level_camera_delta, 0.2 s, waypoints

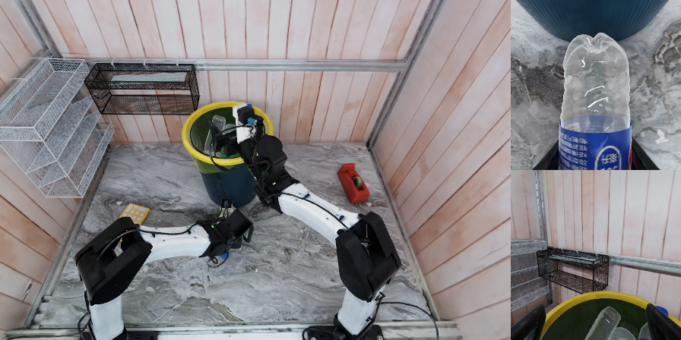R -69 481 574, -53 -23 82, 84 0 54, 90. L -86 850 429, 1 81 58, 100 2 -4, 51. Camera 874, 1 77 64, 100 -1 0

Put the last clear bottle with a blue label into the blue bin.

R499513503499501498501 L497506497498501500478
